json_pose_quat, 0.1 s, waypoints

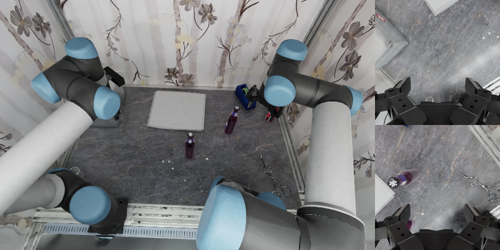R 351 -301 302, 0 0 -100, -69 -73 0, 85. L 328 295 298, -2 2 -100, -64 -77 -1, 85. Camera -141 -14 935, 55 0 -83, 3 -100 2
{"right": {"position": [0.351, -0.301, 0.302], "rotation": [0.001, -0.929, 0.370, 0.002], "gripper": 0.085}, "left": {"position": [0.328, 0.295, 0.298], "rotation": [0.008, -0.940, 0.341, 0.013], "gripper": 0.085}}

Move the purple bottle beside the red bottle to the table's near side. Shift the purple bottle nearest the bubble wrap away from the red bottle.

{"right": {"position": [0.410, -0.259, 0.272], "rotation": [0.004, -0.929, 0.370, 0.002], "gripper": 0.061}, "left": {"position": [0.320, 0.215, 0.288], "rotation": [0.008, -0.940, 0.341, 0.014]}}
